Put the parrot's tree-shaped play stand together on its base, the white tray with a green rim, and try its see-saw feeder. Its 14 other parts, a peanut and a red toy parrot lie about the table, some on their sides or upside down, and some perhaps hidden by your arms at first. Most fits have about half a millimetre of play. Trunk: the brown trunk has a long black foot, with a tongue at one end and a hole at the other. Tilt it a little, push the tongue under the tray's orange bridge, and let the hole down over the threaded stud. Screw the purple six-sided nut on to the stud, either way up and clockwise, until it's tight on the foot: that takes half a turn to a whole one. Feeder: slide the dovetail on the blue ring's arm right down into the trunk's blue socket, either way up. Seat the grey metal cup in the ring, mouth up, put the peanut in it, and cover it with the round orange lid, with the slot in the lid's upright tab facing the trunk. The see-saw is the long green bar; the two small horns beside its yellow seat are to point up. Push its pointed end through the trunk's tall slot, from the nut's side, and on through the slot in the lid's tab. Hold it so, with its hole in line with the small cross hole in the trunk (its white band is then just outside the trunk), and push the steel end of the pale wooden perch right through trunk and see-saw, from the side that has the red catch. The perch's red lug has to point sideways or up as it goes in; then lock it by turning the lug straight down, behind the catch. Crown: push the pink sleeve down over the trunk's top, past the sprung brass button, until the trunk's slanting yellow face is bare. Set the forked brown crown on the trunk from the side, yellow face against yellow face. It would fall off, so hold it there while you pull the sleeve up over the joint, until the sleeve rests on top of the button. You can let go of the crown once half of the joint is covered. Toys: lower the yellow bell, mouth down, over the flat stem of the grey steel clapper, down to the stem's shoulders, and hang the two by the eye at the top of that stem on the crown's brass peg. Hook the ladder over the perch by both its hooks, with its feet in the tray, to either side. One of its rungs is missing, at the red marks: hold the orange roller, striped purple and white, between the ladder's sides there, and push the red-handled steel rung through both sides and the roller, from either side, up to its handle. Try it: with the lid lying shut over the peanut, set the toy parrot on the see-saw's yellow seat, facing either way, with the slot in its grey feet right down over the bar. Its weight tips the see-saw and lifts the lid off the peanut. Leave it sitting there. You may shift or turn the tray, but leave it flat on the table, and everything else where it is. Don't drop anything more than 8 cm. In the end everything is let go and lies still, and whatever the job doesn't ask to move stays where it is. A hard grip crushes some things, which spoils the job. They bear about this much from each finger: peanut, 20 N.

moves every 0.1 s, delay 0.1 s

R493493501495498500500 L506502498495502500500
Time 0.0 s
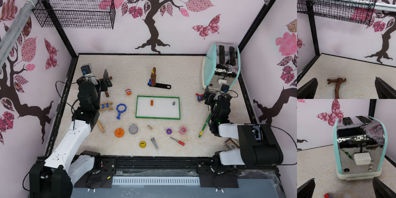C560 R591694380520517596597508478093 L437659379489514598598488513094

R485485501490495500500 L512504495490504501500
R479474499486493499500 L517504492485506501500
R474469497483492499500 L519499489484507502500
R474480488476491498500 L519501486481507502500
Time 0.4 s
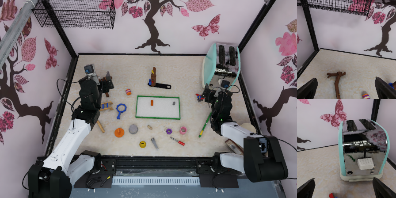C560 R587685381517521596598507481093 L440661378492524597599491511094

R474490481471491497500 L520507483478508502500
R483504481474494498500 L515509486483506501500
R482502477474494498500 L515513485481506501500
R481499473473493498500 L517516484478507502500
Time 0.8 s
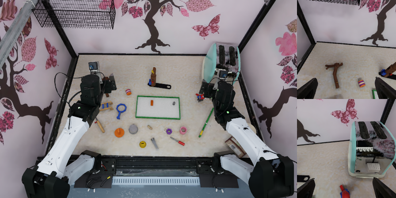C560 R580676378509538592599503489093 L445660374497539592600495505094

R484494478480494498500 L514509487483506501500
R483488477481494499500 L515507485483506501500
R482493473478493498500 L516510481480506501500
R477492471475491498500 L521510480477508501500
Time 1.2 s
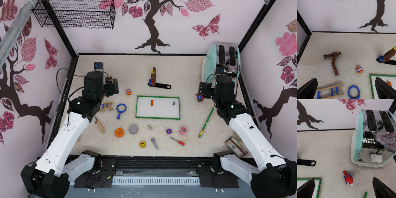C560 R574672373504555584600499496093 L449663371501555584600499500094

R475493471474491498500 L522510478475508502500
R476503468472491497500 L521513475474508502500
R477509467470491497500 L520514473473508502500
R486510473477494498500 L513512478480506502500
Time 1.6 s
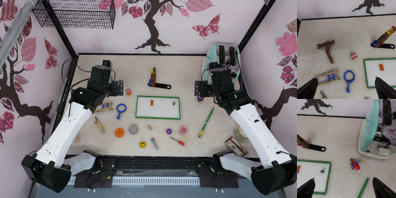C560 R565667368497571570600498506093 L456665366506572569600501491094

R488508474480495498500 L511510478481505502500
R488507475482495498500 L511509479482505501500
R484502478483495498500 L512505482483504501500
R489501484488497499500 L509504486487503500500
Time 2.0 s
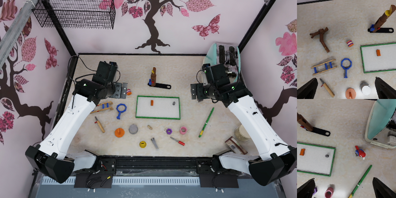C560 R561669362495583555599498513093 L460667362507583555599501485094

R492501485489498499500 L507504486489502501500
R494501485490498499500 L506503486490502501500
R492499488490497500500 L507501488490502500500
R491499488491497500500 L507501489491502500500
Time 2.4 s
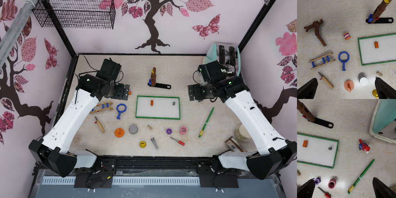C560 R558670359494588547599498516093 L462668359507588546598501482094

R492499488491497500500 L506501489491502500500
R491499487491497499500 L507502489491502500500
R493498489492498499500 L505501491492502500500
R496499491494499500500 L504500493494501500500
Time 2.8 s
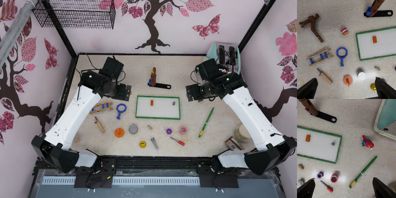C560 R555670357493591540598499520093 L463669357508592539598501480094

R498499493496500500500 L502500494496500500500
R499499494 L502499495
R499498496 L502498496
R499498496 L502498496
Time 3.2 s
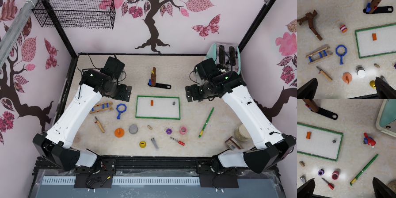C560 R555670356493593537598500520093 L464669356507593537598501479094

R499498497 L501498497
R499499498
hold
hold
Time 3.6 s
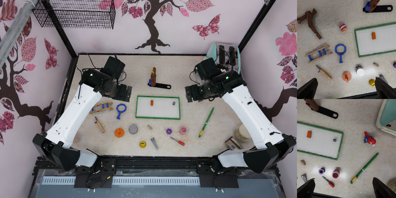C560 R555670355493593536598500520093 L464669355507593536598500479094

hold
hold
hold
R501503500500495502500 L509504513503500500465
R501507499501491505500 L518509524506500499465
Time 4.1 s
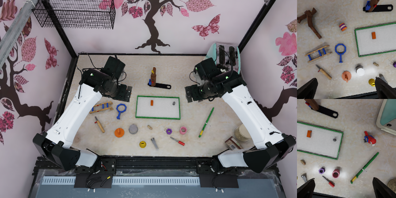C560 R555670355493593536598500520093 L464669355507593535598500479088

R502509499501490505500 L519509527508500499476
R502509498503488506500 L522508534511499498495
R499505500505485508500 L522507537513498498500
R497505501506483510500 L525509542514498497500
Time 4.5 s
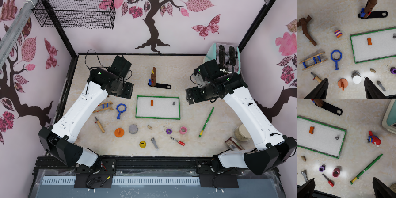C560 R555673354486593534596505528093 L471671361510591540597499478059

R497503501506486508500 L518509534511498498500
R495503502507486508500 L519508535512497498500
R495503501509485508500 L522507536513497497500
R497504501510484509500 L527509540514498497500
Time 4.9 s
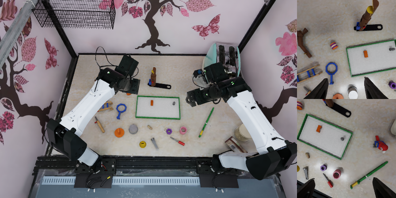C560 R554675354475590534591511539093 L478674370512587548598498478059

R498503501509486507500 L522509535512498497500
R500504501510485506500 L522509536512497497500
R504507500511484505500 L523509537513497497500
R508512497512483504500 L527511540513497497500
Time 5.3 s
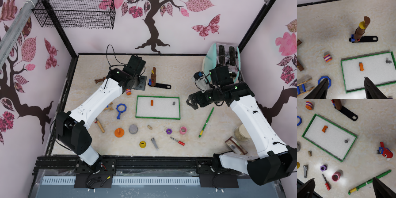C560 R555677354465587536585514550093 L486677379515582555598497478059

R505507498510486503500 L520508532511497498500
R505508497511486502500 L518512530509497499500
R507510497512485501500 L518513529509497500500
R510514495512486500500 L519516529508497500500
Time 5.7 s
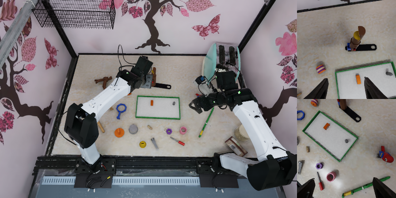C560 R558681352459583537579512560093 L493683387515579560598498479059

R507513495514485501500 L520521530507498500500
R503510497516484503500 L519520530507497500500
R502508498516484504500 L517516529507497500500
R500503500513487504500 L512508523507498500500
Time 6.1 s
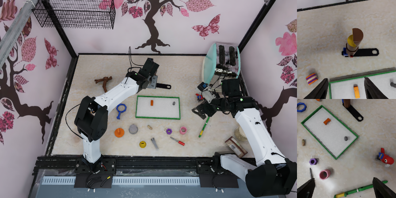C560 R561686350455580540572506569093 L499693393513578561598500480059

R497499502510490503500 L510505520507498499500
R496498501507493502500 L508503520508498498500
R497499500505496502500 L508504521508498498500
R499501499504497502500 L508505519507498499500
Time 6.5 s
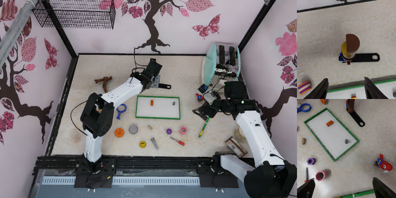C560 R561686351451576542566502575093 L503697397513577563598500480059

R499501498503498501500 L507504516506498499500
L506501515506498499500
L505500514506499498500
L505500514506499499500
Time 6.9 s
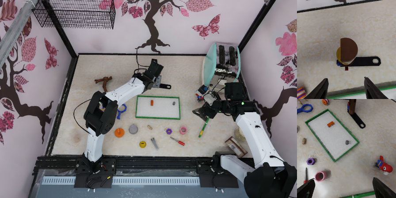C560 R561686350449575543565500576093 L504700400513576564598500481059

L505502514506499499500
L504502513505499499500
L502500511505499500500
L501497509504499500500
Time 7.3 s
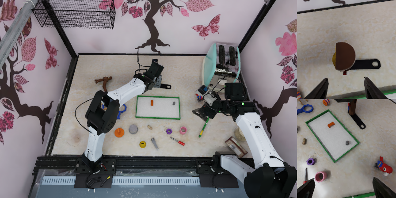C560 R560686350449574543565500576093 L506702401513575565598500481059

L501495508504499500500
L501496508504499500500
L500498507504499500500
L500499506503499500500
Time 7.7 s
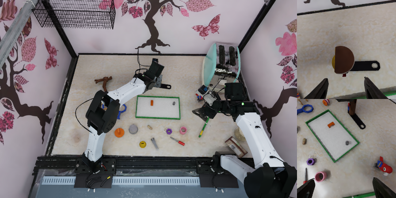C560 R560686350449574543565500576093 L506701402513574566598499481059

L499499504
L499500502
hold
hold
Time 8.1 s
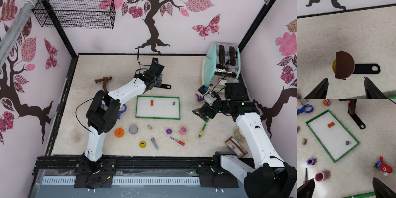C560 R560686350449574543565500576093 L506701403513572568598499482059

hold
L499502499
L500502499
L500502499
L500502499
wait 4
L498504503
L496507508500499500500
L497511512
L498511514500498500500
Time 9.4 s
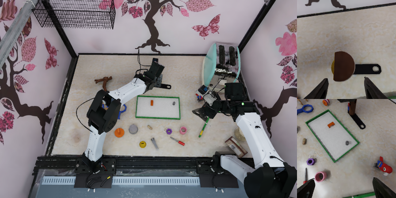C560 R560686350449574543565500576093 L506703404513572568598500482059

L498506515
L500499515
L501495513503499498500
L501495513503500498500
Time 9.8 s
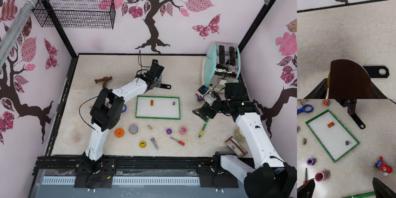C560 R560686350449574543565500576093 L506708407511574567599501483059

L501496511502500498500
L501497511
L501498511
L502496510
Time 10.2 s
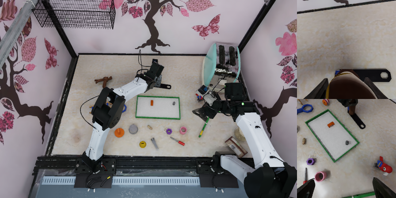C560 R561686350449574543565500576093 L506709409510573567599501483059

L502495508
L502493506
L502492505502500498500
L502492505
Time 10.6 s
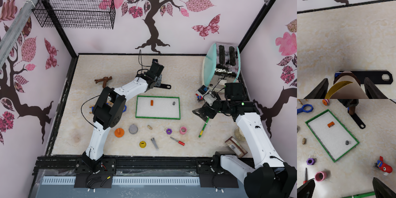C560 R561686350449574543565500576093 L506710409510573567599502483059

L501493505
L501495504
L500498501
hold
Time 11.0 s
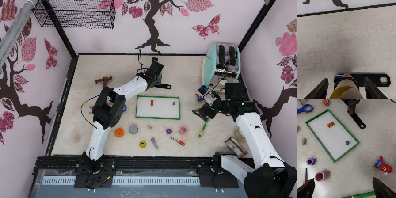C560 R561686350449574543565500576093 L506708411511572568599500484059

hold
hold
L500501499500500500460
L500501499500500500460
L500501499500500500460
